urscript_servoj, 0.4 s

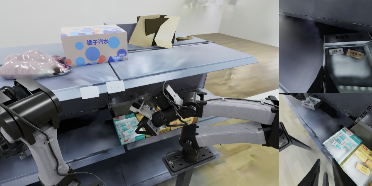R joints 47 26 21 -35 -3 -3, 136 -61 117, 47 59 -66, 79 -62 0, 31. L joints 35 83 28 11 4 14, 289 428 50, 61 37 -70, 39 -91 -14, 3. Camera -312 118 583, 79 -32 -52, -37 -93 0
servoj([0.8265, 0.4531, 0.3638, -0.6186, -0.0471, -0.0514]) # right
rq_move(168) # right
servoj([0.6155, 1.4557, 0.4905, 0.2001, 0.0647, 0.2382]) # left
rq_move(246) # left

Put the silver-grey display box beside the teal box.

rq_move(165) # right
servoj([0.6155, 1.4481, 0.5023, 0.1870, 0.0647, 0.2382]) # left
rq_move(255) # left
